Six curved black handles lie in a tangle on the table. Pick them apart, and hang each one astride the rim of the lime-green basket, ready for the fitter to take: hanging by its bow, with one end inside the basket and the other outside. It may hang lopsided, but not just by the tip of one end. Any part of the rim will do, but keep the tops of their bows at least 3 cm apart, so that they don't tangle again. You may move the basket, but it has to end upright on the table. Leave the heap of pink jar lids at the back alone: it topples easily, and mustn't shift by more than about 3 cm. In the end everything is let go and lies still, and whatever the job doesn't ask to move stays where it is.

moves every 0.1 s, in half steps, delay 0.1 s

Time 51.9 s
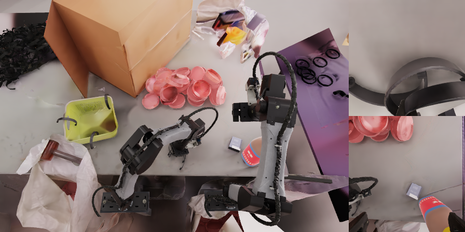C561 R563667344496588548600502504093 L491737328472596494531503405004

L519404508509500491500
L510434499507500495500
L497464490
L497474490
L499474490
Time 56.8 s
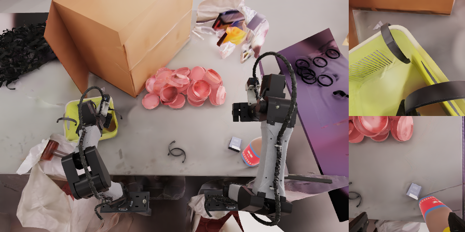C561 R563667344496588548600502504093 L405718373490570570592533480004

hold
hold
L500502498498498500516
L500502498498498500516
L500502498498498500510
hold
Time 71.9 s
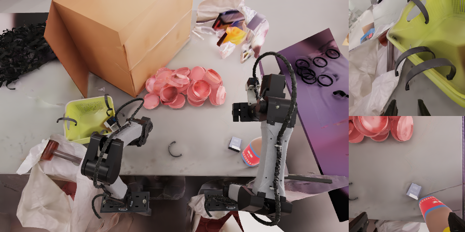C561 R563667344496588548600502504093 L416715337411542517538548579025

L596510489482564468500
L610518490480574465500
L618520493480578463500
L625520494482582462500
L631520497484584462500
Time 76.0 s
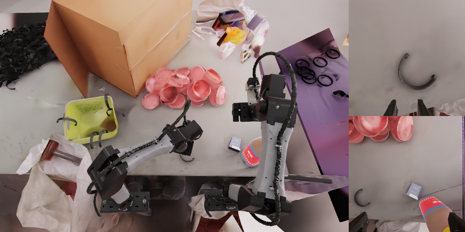C561 R563667344496588548600502504093 L501726328505598521596501473025

L480528500495492511500
L482518500497494510500
L480516498497494510500
L478516496497494510500
L478516496497494512500
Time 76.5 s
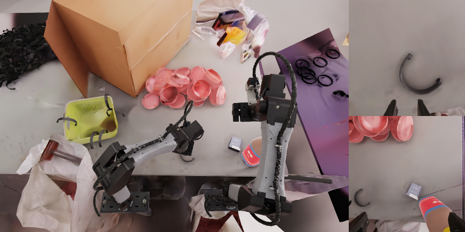C561 R563667344496588548600502504093 L501727329505598521597501474025

L478514496497494512500
L480512498497496510500
L484508498497496508500
L488504499499498506500
L492502497
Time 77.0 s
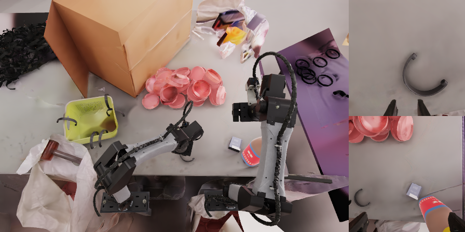C561 R563667344496588548600502504093 L500729329502598520597503476025

L496502500
hold
hold
hold
L511524511507498493500
L521546525514496487500
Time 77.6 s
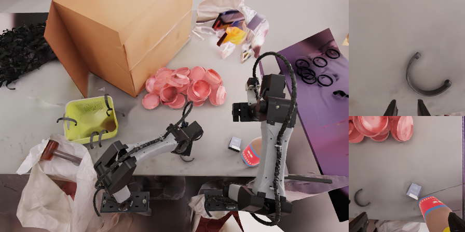C561 R563667344496588548600502504093 L498730328500598520597505477025

L517560524511498489500
L517556524507498493500
L516540522505500493500
L512528519505500494500
L508518515
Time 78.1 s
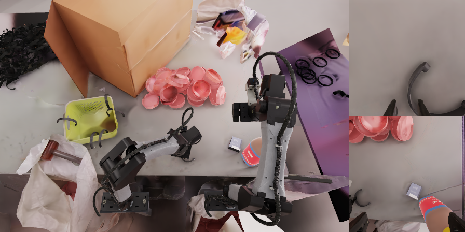C561 R563667344496588548600502504093 L498742330500598521597505478025

L507512511502500496500
L505506509
L505504509
L505502507502502498492
L505500507502502498492
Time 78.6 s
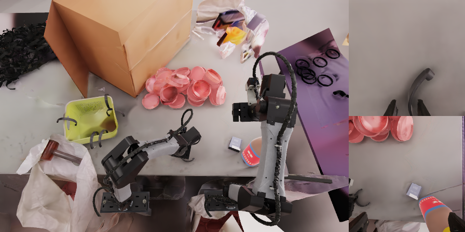C561 R563667344496588548600502504093 L498743330500598521598505479020

L505500507502502498487
L505498507502502498489
L506498505502502498491
L504498504
L502498504
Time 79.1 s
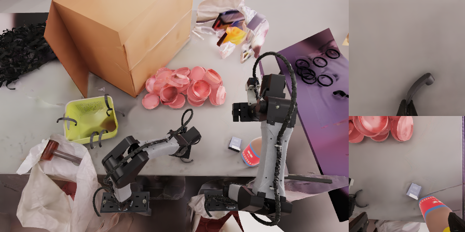C561 R563667344496588548600502504093 L498743331500598522598504478004

hold
hold
L487480488495500506498
L474460479491500511498
L491418491496500504498
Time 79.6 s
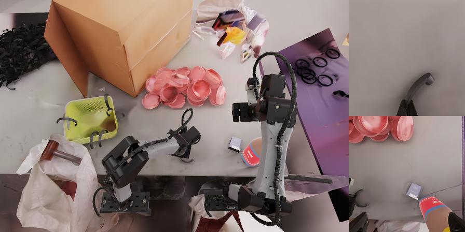C561 R563667344496588548600502504093 L497742330497598519597507478004

L513378510505500493498
L519392514507500489498
L509428505505500493498
L493472491
L489488489
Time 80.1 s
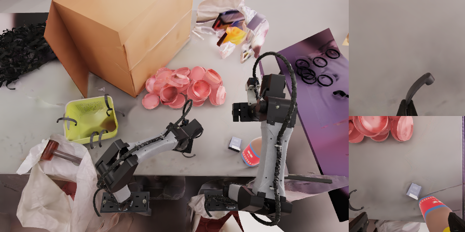C561 R563667344496588548600502504093 L499729332501597522597504478004

L495488493
L498486496
L500486498
L504486500
L506486503
